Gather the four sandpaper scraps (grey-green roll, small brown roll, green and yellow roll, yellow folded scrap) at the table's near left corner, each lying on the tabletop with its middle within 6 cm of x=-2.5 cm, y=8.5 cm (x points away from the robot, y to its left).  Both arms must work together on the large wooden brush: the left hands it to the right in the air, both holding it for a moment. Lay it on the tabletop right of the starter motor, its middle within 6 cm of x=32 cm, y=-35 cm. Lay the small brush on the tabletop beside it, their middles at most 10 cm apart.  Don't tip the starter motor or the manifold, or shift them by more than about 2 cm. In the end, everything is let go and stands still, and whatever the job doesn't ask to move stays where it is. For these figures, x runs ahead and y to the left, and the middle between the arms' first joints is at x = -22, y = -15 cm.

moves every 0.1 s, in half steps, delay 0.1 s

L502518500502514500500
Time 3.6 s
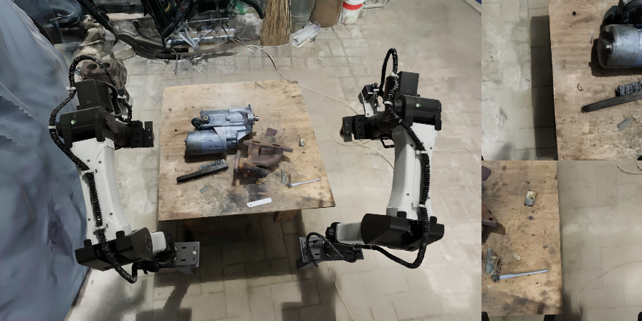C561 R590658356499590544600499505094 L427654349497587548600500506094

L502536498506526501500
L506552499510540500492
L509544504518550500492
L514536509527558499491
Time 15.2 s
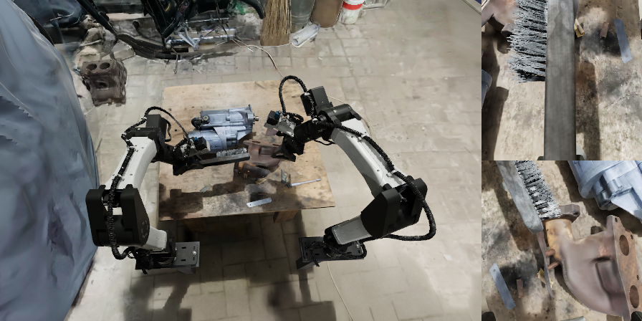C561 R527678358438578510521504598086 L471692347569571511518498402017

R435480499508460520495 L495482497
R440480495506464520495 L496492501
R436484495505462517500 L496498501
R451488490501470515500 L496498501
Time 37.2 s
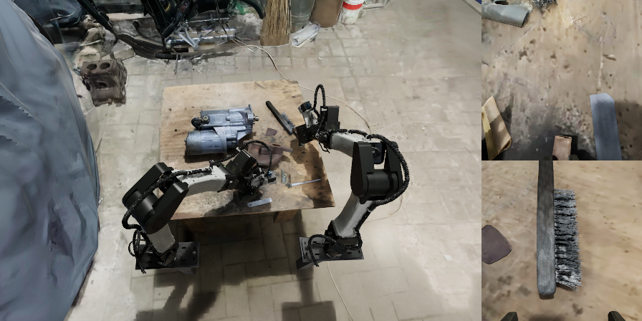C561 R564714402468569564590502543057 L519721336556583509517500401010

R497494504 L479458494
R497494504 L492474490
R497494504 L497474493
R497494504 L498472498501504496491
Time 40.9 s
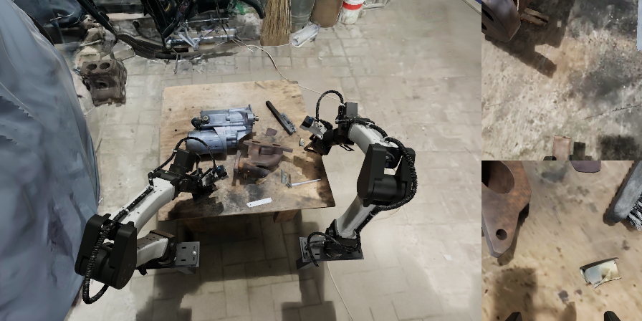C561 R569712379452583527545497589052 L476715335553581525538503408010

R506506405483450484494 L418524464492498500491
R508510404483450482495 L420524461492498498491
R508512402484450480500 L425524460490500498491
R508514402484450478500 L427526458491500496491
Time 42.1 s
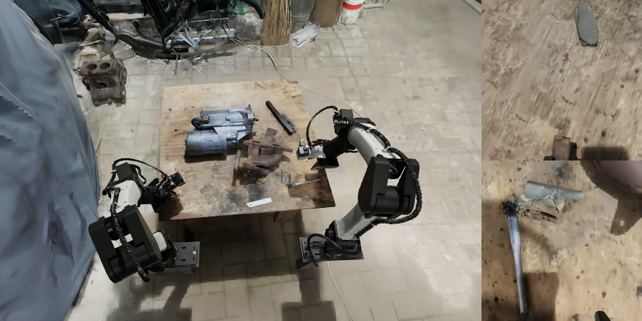C561 R568710357463593503488492599041 L443722331547582532551505414009

R501540445479492492500 L505526485492504490492
R500538449481494494500 L505526487494502491492
R503534456483494492500 L507528487493500492492
R504532462487494493500 L506528489495500493492
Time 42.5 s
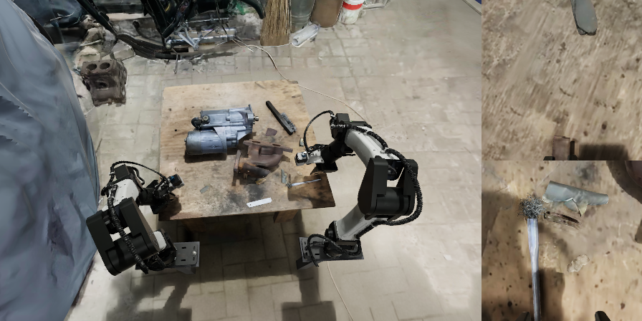C561 R567713354464593498484496599041 L442724330548582530550503413009

R503532466487494493500 L506530489495500493492
R503532466487496495500 L506528489495500493492
R505528468487498495500 L508522489495500493492
R507524469487500495500 L510516490495500493492
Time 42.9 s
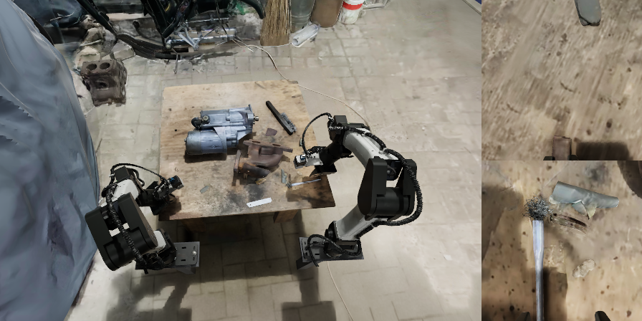C561 R567715353465594498481495598041 L442726330548582530550503413009

R507522469487500495500 L510514490495500493492
R507522469487500495500 L511514488495500493492
R507522469485500495500 L513514486493500492492
R507520469485500495500 L513514486493500492492
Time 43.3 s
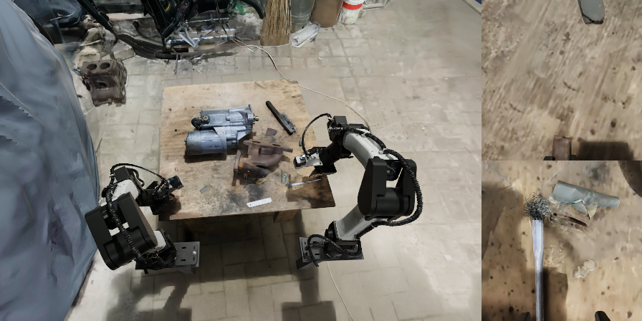C561 R567715353465594498481495598041 L441727330548582531550504413009

R507520469485500495500 L513512486493500492492
R507520469485500495500 L513512486493500492492
R507520469484500497500 L513512486493500492492
R507520469486500497500 L513514486493500492492
R504518470486500497500 L513514486493500492492
R506518473486500497500 L511512488493500492492
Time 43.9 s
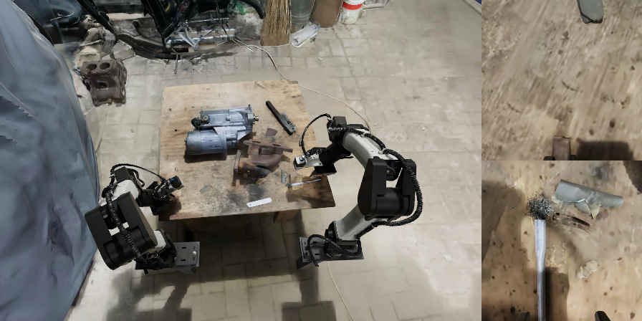C561 R567716352466594497481496598041 L442727330548582530550503413009

R505516475488500498500 L510508492495500493492
R505514475488500498500 L510508492495500493492
R505514477488500498500 L508508491495500495492
R505514477488502498500 L508508491495500495492
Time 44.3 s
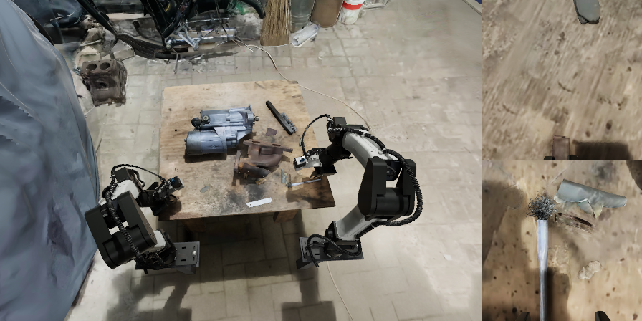C561 R567716352466594497481496598041 L442727330549582530550502413009

R505514477488502498500 L508508491495498495492
R505514477488502498500 L508508491495500495492
R505514477488500498500 L508508491495500495492
R505514477488500498500 L508508491495498495492
R505512478488500498500 L508508491495498495492
R503512478488502498500 L508508491495500495492
R503512478488502498500 L508508491495500495492
R503512478488500498500 L508508491495498495492
R503512478490500498500 L508508491495498495492
R499526475489502504495 L508508491495500495520
R494542470488502510495 L508508491495500495520
R492550472489502514493 L499494485495498495516
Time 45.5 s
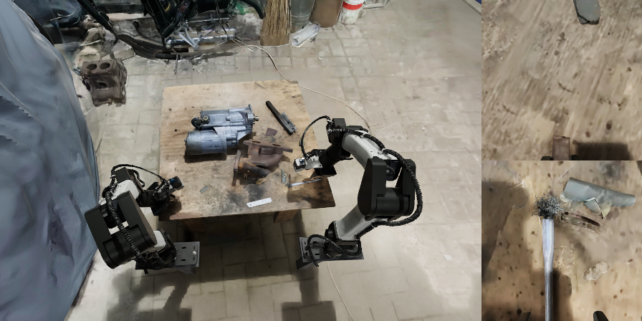C561 R567718350467594495480499598037 L442727330549582530550502413028

R488550479490502518495 L492482482495500495500
R484548487492502517500 L483464476495500495500
R486546489491502512500 L481450474495502495500
R488538489492502509500 L489456473495504495500
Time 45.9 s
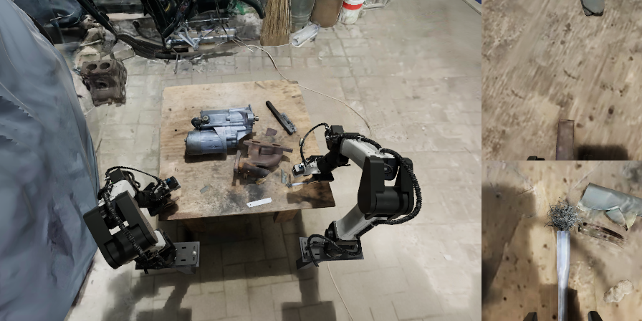C561 R566724347463593494480499598033 L437724329548582533552504415028

R489530492492502509500 L498462469491504494500
R490526490491504506500 L503468468489506492500
R490526488488504508500 L500468471489504492500
R491526484489504506500 L499470473491504494500
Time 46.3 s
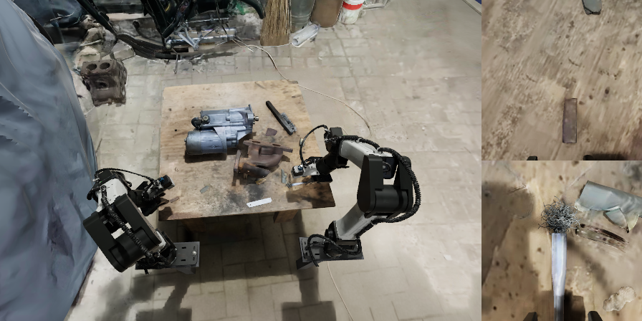C561 R565725348462592496480496598033 L434719328548581533551505414028

R489526483486504507500 L504476472491504494500
R490524481487504505500 L507482475489502494500
R492526482487504505500 L508486479491502494500
R492530480487504505500 L510490482491502494500
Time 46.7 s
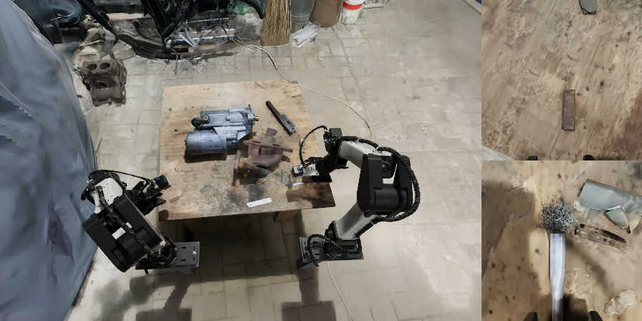C561 R565726348462592496480496598033 L434717327549581532550504414028

R492534480487504505500 L510492484491502496500
R494534480487504505500 L509492486491500496500
R494528482487504505500 L507492485491500496500
R494526482487504505500 L507492485491500496500
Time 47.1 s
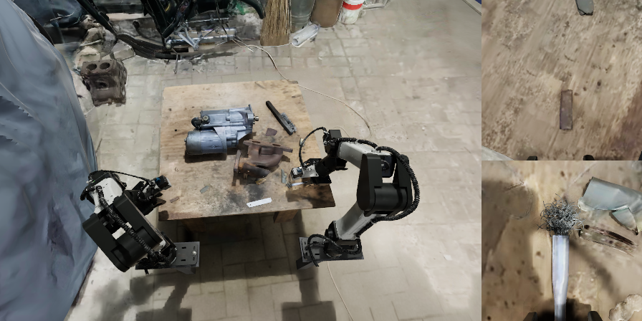C561 R565728348462592496480496598033 L434717326549581532550504414028

R494526482487504505500 L507492485491500496500
R494526482487504505500 L507492485491500496500
R494526482487504505500 L507492487491500496500
R494526482487504505500 L507494487493500496500
R494526482487504505500 L506498489494500499500
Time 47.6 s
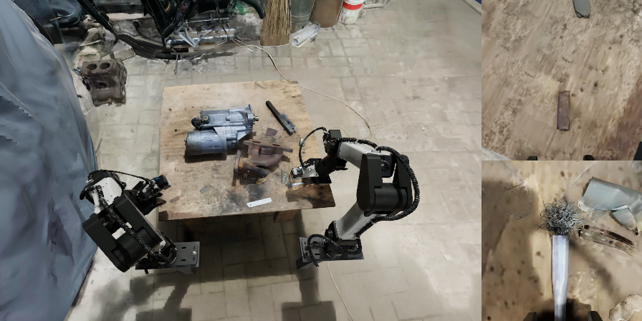C561 R565728348462592496480496598033 L434716326550581531550502413028

R494526482487504505500 L504500491
R494526482487504505500 L504500491
R494526482487504505500 L504502491494500499500
R494526482487504505500 L504502491494500499500
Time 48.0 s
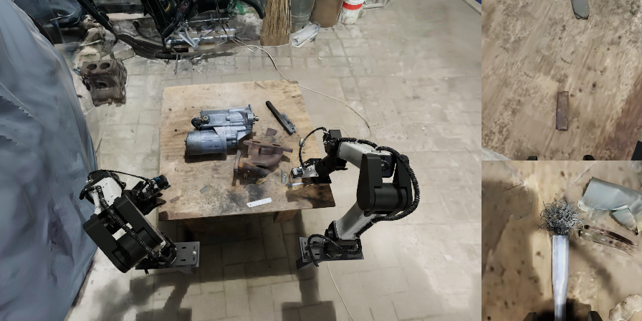C561 R565728348462592496480496598033 L434715326550581531550502414028

R494526482487504505500 L504502491494500499500
R494526482487504505500 L504502491494500499500
R494526482487504505500 L504502491494500499500
R494526482487504505500 L504502493
R494526482487504505500 L501502494
R494526482487504505500
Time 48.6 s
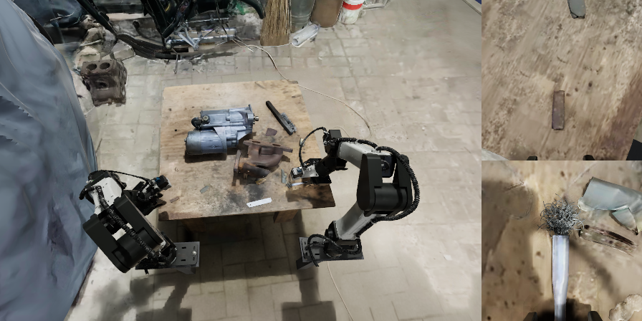C561 R565728348462592496480496598033 L435716325550581530550501413028

R494526482487504505500
R494526482487504505500
R494526482487504505500
R494516482487504505487
R494508482487504505487
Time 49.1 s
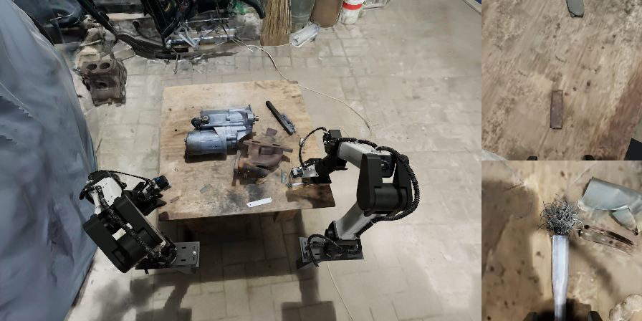C561 R565728348462592496480496598027 L435716325550581529550500413028

R495508483487504505473
R495508483487504505480
R494508482487504505494
R494508482487504505495
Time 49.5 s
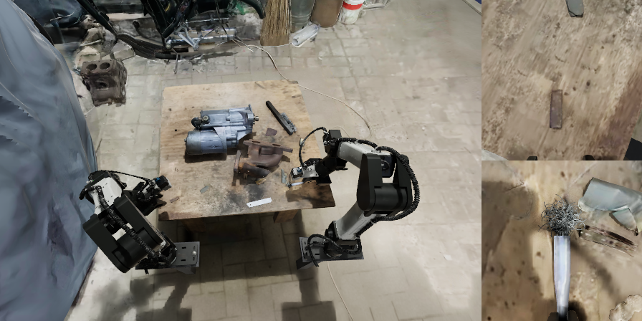C561 R565728348462592496480496598006 L435716325550581529550500413028

R494508482487504505495
R494508482487504505495
R493484486487504505495
R491460492487504505495
R493434496489504504495
R492416498493504505495
R494434489493502503495
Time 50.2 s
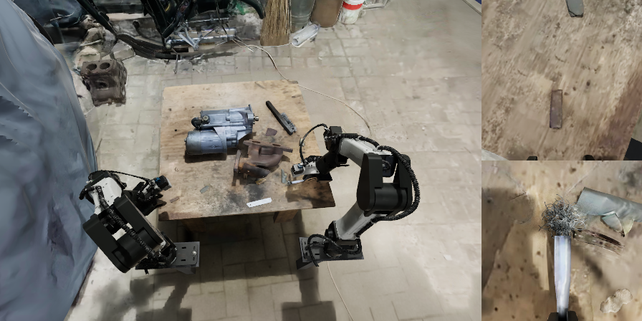C561 R565721349461592493480499598006 L435716325550581529550500413028

R494456482493502503495
R496478481491502502495
R495486487493502503495
R495486493
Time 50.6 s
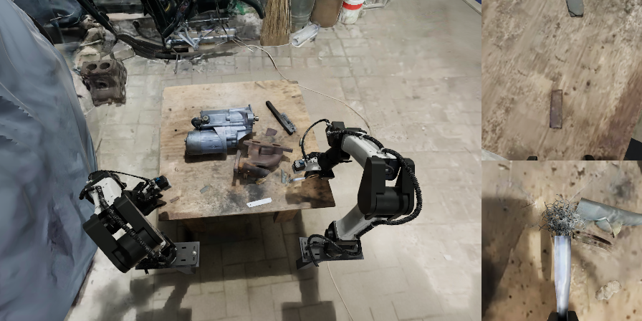C561 R564718348460591491480501598006 L435716325550581529550500413028

R495486495
R496486497
R496486497
R496486497
R496486499
R496486499
R496486499
R496486499
R496486499
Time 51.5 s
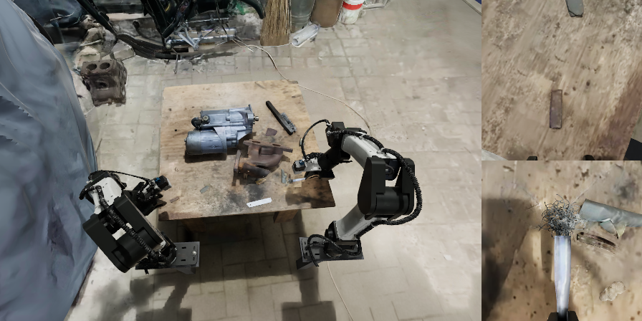C561 R564717347460591491480502598006 L435716324551581529550500413028

R496488499
R498492500
R498494500
R498496500
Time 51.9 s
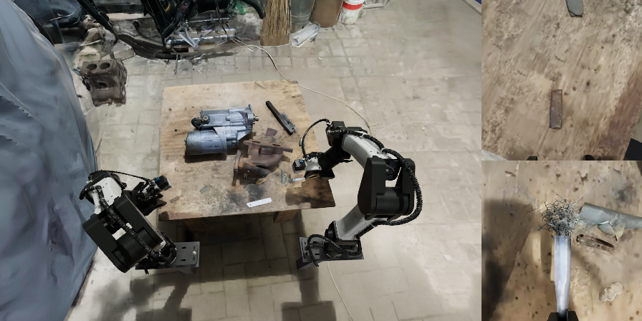C561 R564716347459591490481502598006 L435716324551581529550500413028

R500496500
R500496500
R500496500
R500496500
R500496500
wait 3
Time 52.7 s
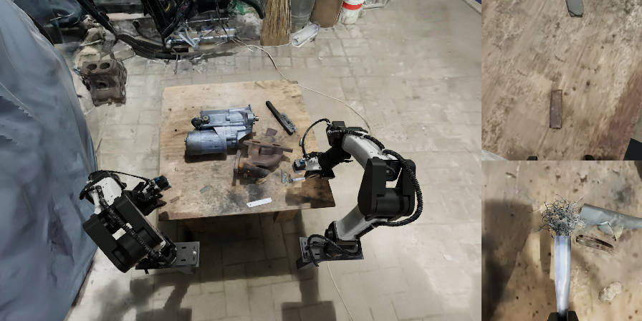C561 R564716347459591491481501598006 L435716324551581529550500413028

hold
R517498518500508500495
R533498536500516500495
R548496555500524500495
R558504563496530499495
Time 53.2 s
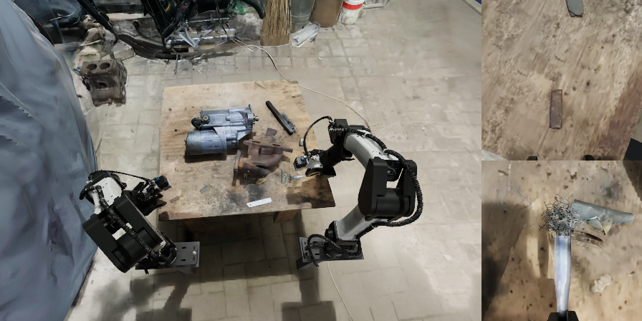C561 R567713352459591496486498599006 L435716324551581529550500413028

R558514563492532500495
R557516561491532502495
R552516564491534502495
R549516568491536502495
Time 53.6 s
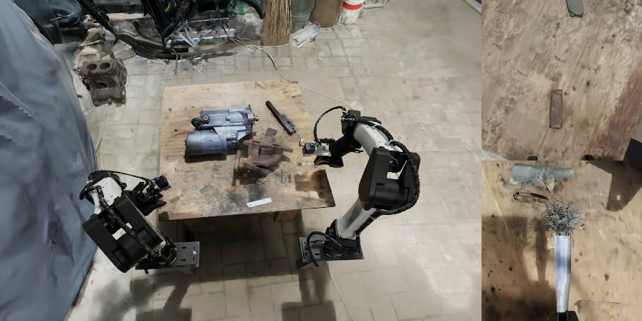C561 R576712363459591503503498600006 L435716324551581529550500413028

R542516572491538502495
R539518576491540502495
R530520582493544503495
R523522587493546503495
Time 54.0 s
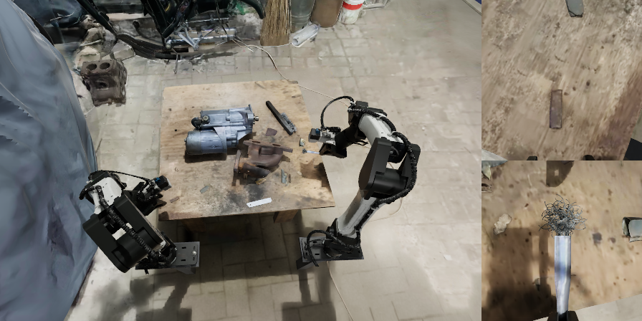C561 R581711374460591509521500598006 L435716324551581529550500413028

R511526594496548501495
R503528601498548500495
R495532603500548500495
R484534605500546498495
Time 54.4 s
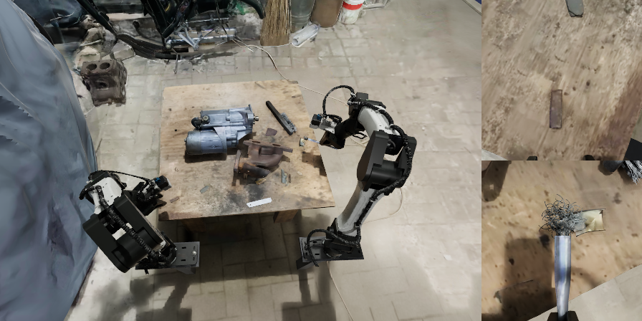C561 R582711386461591516542502591006 L435716324551581529550500413028

R482536607501546496495
R482536607501546496495
R482538607501546494495
R482540605502546492495
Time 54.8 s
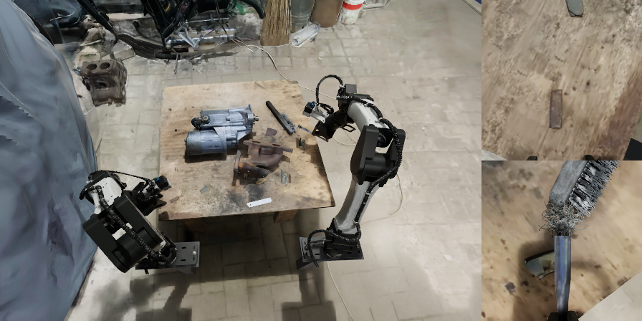C561 R576713398463591521559505581006 L435716324551581529550500413028

R480542604502546492495
R478542604504546493495
R478544606504548493495
R480546604504546493495
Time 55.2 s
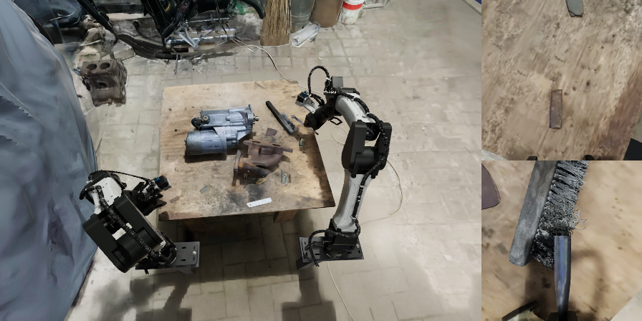C561 R569715409469591526573506568006 L435716324551581529550500413028

R493542582506536491495
R497546573506534491495
R500546567506530491495
R497546575506528491495
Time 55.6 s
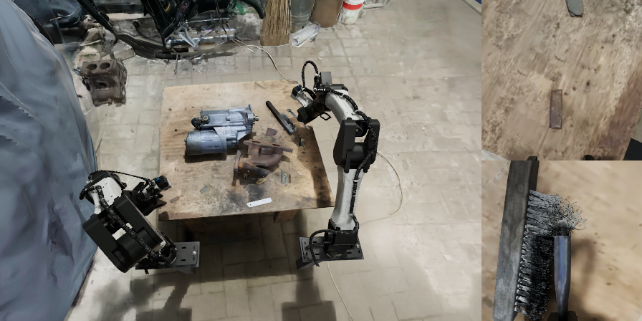C561 R565717417474592529583506556006 L435716324551581529550500413028

R497546563506522491495
R502552547506518491495
R509556535504514491495
R513558535506510491495
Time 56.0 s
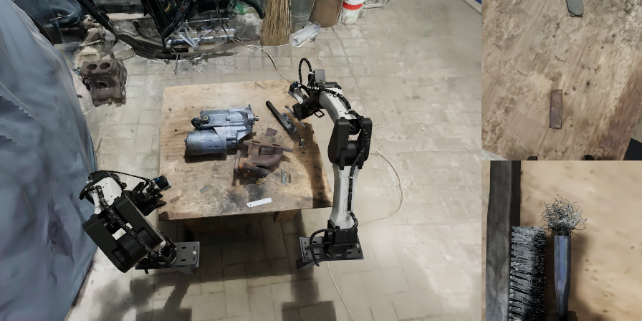C561 R563718422476592531587506550006 L435716324551581529550500413028

R513562537506508491495
R511562537508506491495
R509560535508506491495
R509558535508506491495
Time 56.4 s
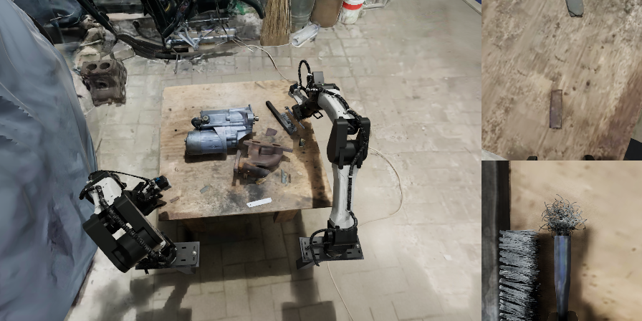C561 R563721423477592532587506548006 L435716324551581529550500413028

R508558530508506491495
R509558526506504491495
R509556524504504491495
R510554522504504491495
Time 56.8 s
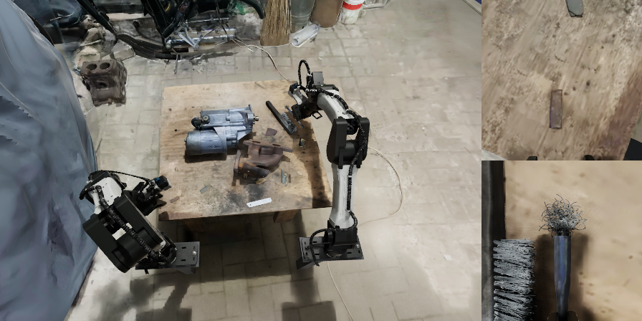C561 R563722424477592533588505547006 L435716324551581529550500413028

R510554522504504491495
R510550522504504491495
R510550522504504491495
R510550522504504491495
R510550522504502491495
R510550522504502491495
R510548522506502491495
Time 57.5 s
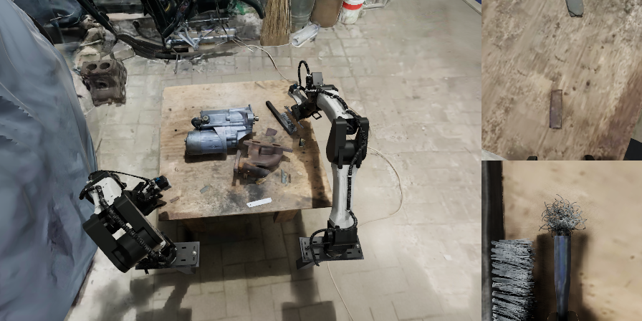C561 R563723424477592532588505547006 L435716324551581529550500413028

R510548522506502491495
R512546523506502491495
R510546522504502491495
R510548520504502491495
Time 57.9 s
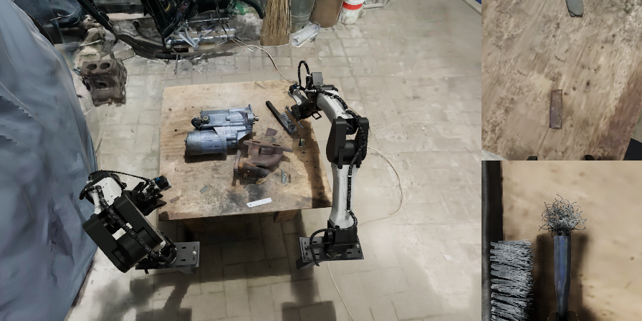C561 R563723424477592533588505547006 L435716324551581529550500413028

R510548520504502491495
R510548520504502491495
R510548520504502491495
R510546520504502491495
R508542520504502493495
R507524516505502495495
R505510517507502495495
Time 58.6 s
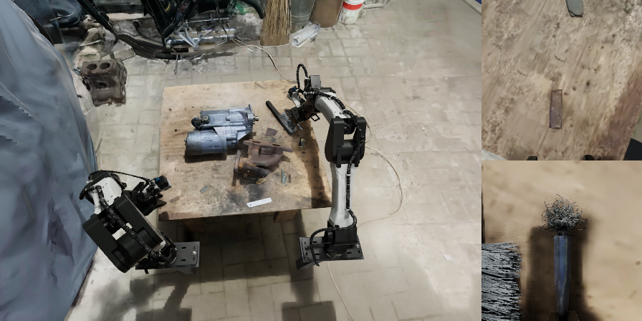C561 R564727425480592532589503546006 L435716324551581529550500413028

R505510515507500497495
R503510513507500497495
R503510513507500497495
R504512511
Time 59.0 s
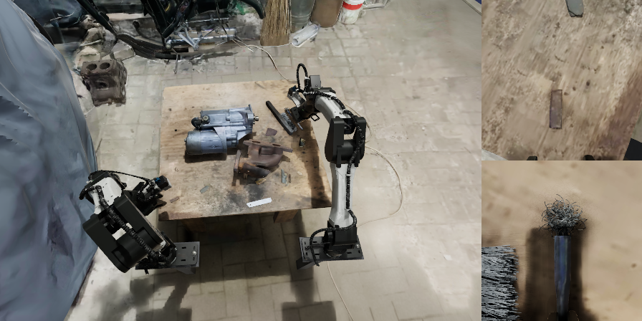C561 R564727425480592533589503546006 L435716324551581529550500413028

R504510511
R504508511
R504508509
R504508509
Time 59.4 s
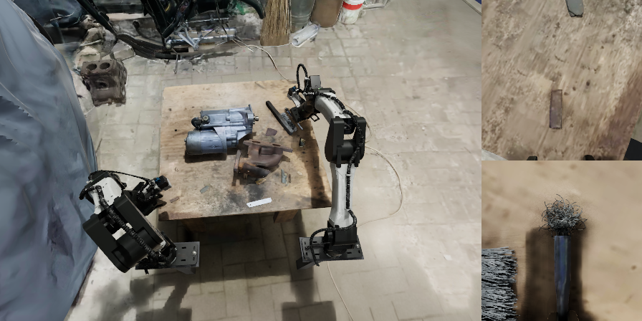C561 R564728425480592533589503546006 L435716324551581529550500413028

R504508509505500497520
R504508509505500497520
R504508509505500497515
R504508509
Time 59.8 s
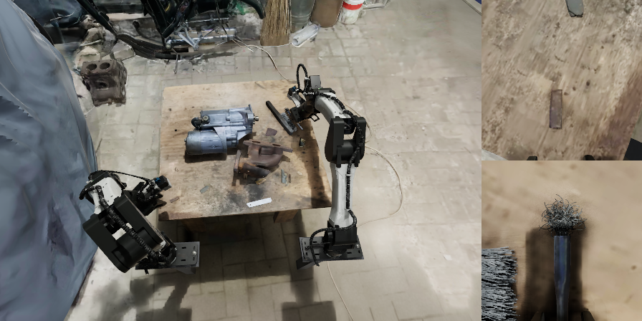C561 R564728425480592533589503546024 L435716324551581529550500413028

R504508509
R502508509
R506494499
R508480489
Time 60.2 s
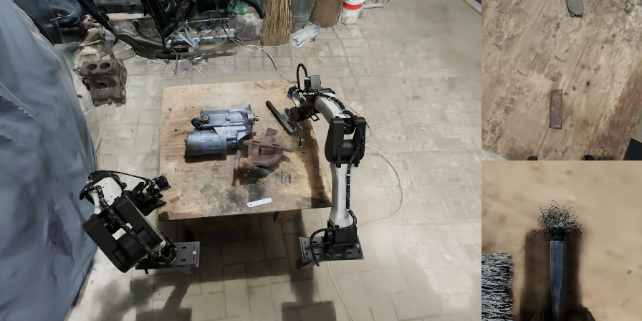C561 R564728426480592535589501546024 L435716324551581529550500413028

R512460480
R516440473
R518424465498492500500
R518406461500484498500
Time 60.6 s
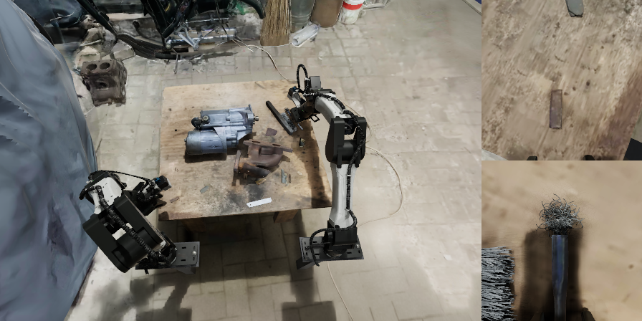C561 R564727424481592533589502546024 L435716324551581529550500413028

R520406455504468501511
R523412448506458501511
R527430438504450503512
R524444434501446504507
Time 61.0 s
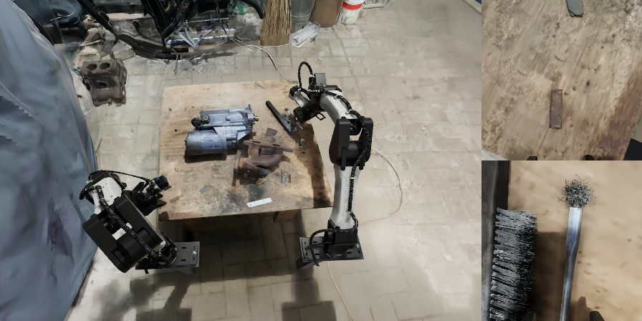C561 R567720419478593530580500559037 L435716324551581529550500413028

R516450432503442507511
R512450431503440507508
R510446431505440507511
R512442431505440507507
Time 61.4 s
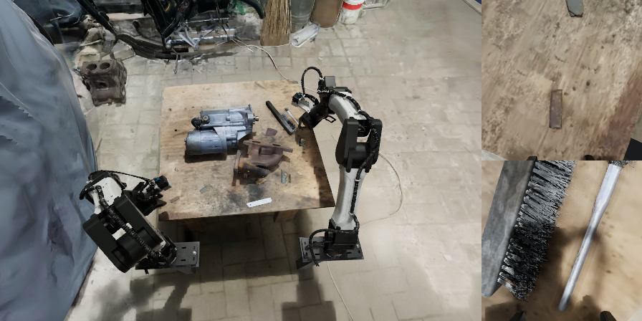C561 R571720411471593522563501578051 L435716324551581529550500413028

R511442429504440509510
R511444427504440509507
R510450424502442509511
R507452426502446509507
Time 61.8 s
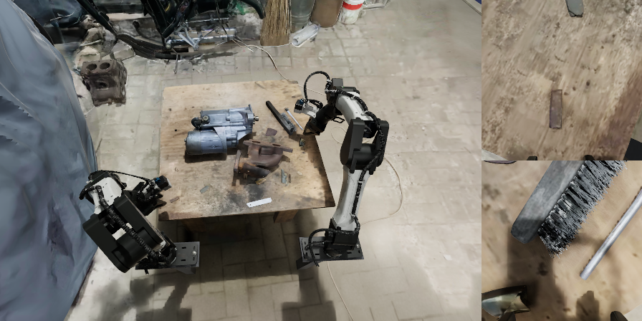C561 R574718404466593514540501592064 L435716324551581529550500413028

R503452437502456511500
R496462450502468511500
R491468463502480511500
R488472469500486510500
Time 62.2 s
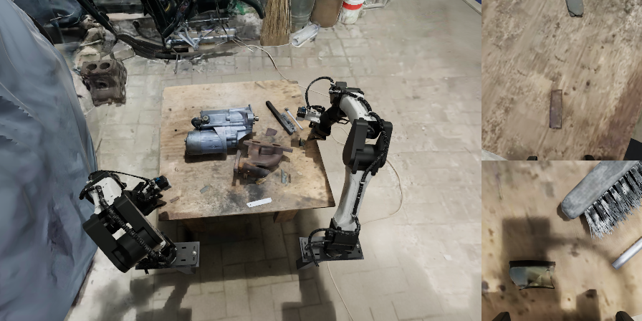C561 R575719398464593507523502597067 L435716324551581529550500413028

R486470477502490511500
R486472481502492511500
R486476481502494511500
R487476485504494509500
